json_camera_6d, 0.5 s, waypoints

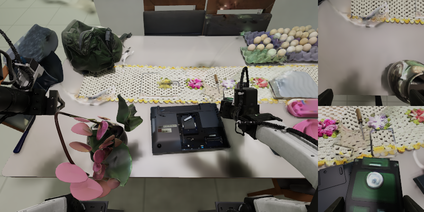R 320 5 701, 21 -20 96, 97 13 -19, 73. L -345 -6 488, 0 7 100, 100 1 0, 94. Camera 719, -1 -56 -83
{"right": {"position": [0.320, 0.005, 0.701], "rotation": [0.082, -0.972, -0.220, 0.974, 0.125, -0.187], "gripper": 0.073}, "left": {"position": [-0.345, -0.006, 0.488], "rotation": [0.015, -0.997, 0.069, 1.000, 0.015, -0.001], "gripper": 0.094}}

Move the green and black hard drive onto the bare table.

{"right": {"position": [0.395, 0.079, 0.677], "rotation": [-0.040, -0.924, -0.379, 0.998, -0.056, 0.033], "gripper": 0.033}, "left": {"position": [-0.345, -0.006, 0.488], "rotation": [0.015, -0.998, 0.069, 1.000, 0.015, -0.001], "gripper": 0.094}}
